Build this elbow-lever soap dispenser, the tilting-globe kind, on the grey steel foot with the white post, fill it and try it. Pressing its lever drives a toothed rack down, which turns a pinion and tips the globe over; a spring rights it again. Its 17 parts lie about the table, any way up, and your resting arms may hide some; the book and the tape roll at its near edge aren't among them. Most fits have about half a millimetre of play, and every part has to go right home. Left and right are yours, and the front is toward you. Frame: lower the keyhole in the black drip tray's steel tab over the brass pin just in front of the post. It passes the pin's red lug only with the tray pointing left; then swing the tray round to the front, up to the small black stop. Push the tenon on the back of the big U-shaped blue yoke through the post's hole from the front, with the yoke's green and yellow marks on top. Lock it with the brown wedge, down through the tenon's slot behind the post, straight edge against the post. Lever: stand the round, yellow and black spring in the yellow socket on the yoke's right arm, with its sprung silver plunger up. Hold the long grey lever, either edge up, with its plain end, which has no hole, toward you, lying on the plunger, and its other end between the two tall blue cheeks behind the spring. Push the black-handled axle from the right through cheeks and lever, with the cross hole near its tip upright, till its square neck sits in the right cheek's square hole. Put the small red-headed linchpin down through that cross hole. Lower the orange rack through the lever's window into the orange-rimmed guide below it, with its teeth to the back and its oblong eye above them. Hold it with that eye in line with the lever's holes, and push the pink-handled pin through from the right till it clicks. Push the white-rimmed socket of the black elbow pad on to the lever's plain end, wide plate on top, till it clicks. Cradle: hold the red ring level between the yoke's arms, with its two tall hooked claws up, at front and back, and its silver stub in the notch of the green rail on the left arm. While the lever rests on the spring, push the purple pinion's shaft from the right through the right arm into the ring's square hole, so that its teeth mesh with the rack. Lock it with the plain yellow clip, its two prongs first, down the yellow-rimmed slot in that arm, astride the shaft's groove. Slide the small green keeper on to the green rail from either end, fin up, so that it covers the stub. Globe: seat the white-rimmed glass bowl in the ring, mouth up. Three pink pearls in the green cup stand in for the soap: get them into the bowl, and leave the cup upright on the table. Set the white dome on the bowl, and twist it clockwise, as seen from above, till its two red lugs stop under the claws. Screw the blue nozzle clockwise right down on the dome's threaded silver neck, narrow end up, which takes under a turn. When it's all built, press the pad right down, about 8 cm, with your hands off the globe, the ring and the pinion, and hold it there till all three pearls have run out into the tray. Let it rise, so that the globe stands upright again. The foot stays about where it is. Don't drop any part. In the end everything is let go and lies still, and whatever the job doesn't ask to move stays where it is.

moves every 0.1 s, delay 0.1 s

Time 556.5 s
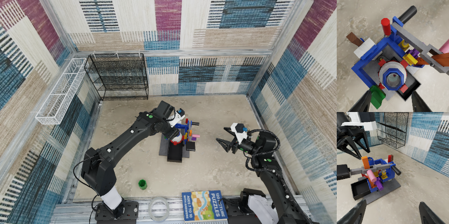C552 R560674352426519564565501576073 L504684361542585533562499422055

L507512505
L507510507501498500500
L507509507
L505507506
L504507506
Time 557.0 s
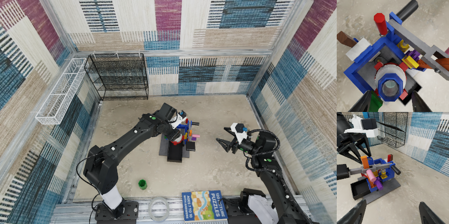C552 R560674352426519564566501575073 L506689361541585532562499422055

L504507507
L505508507
L505509507
L504507506
L503504505
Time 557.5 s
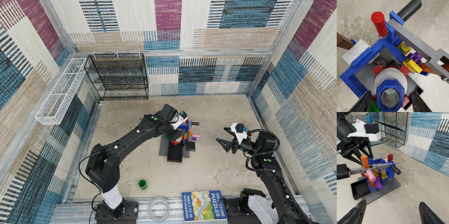C552 R560674352426519564566501575073 L507691362541585532562499422055

L502502504
L502501503
L501501503
L501501503
L501501503
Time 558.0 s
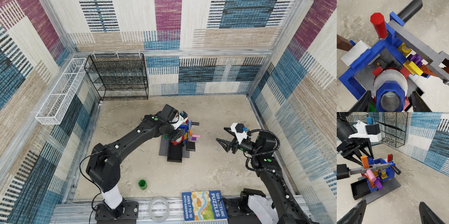C552 R560674352426519564566501575073 L508692363541585533563500422055

L501501502
hold
hold
hold
hold
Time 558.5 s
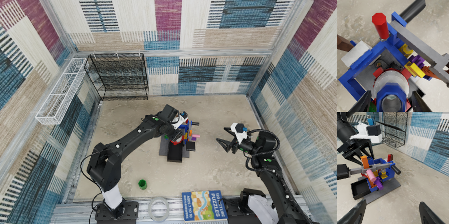C552 R560674352426519564566501575073 L508692363541585533564500423055

L500499500500499500460
L500499500500499500460
L500499500500500500464
L500499500500500500465
L500499500500500500464
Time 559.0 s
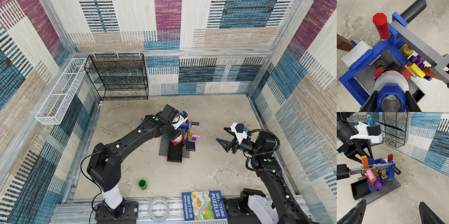C552 R560674352426519564566501575073 L508692363540585534564500423036

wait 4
L497506497498504502490
L495512495496506503490
L495513494495507503490
L494517492494508504490
L493521490492509505490
L492524489491508505490
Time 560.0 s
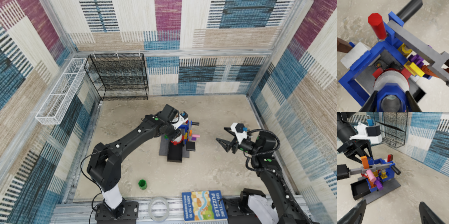C552 R560674352426519564566501575073 L508692363542585532560501420036

L491526488490508506490
L492526488490514506490
L492525488490520506490
L492525488491525505490
L492524488491527505490
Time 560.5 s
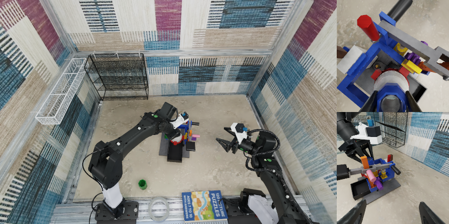C552 R560674352426519564566501575073 L508692363545586525549499413036

L492524488492529505490
L492523488492529505490
L492523488493530504490
L493522488493530504490
L493522489493530503490
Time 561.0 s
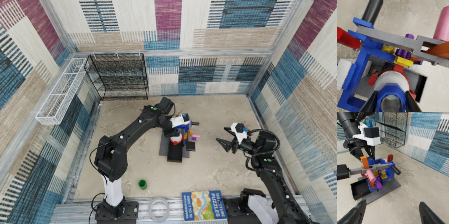C552 R560674352426519564566501575073 L508693363551586508520498402036

L493521489493530503490
L493520490494530503490
L493519490494530503490
L494519490494530502490
L494518491495531502490
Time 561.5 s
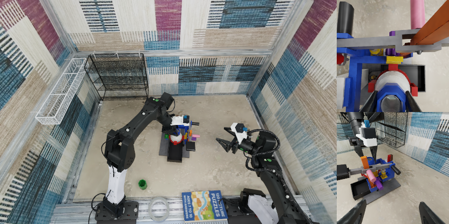C552 R560674352426519564566501575073 L508693363550586490487496401036

L494518491496523502490
L493518492496515502490
L493518493497509502490
L493518494496506503490
L494518494495504503490
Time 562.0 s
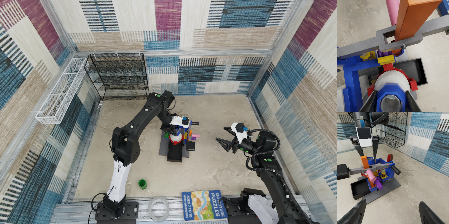C552 R560674352426519564566501575073 L508693363548585480467497406036

L494518494494503504490
L495517495495502504490
L495517496495501504490
L495517496495500504490
L494517497495500504490
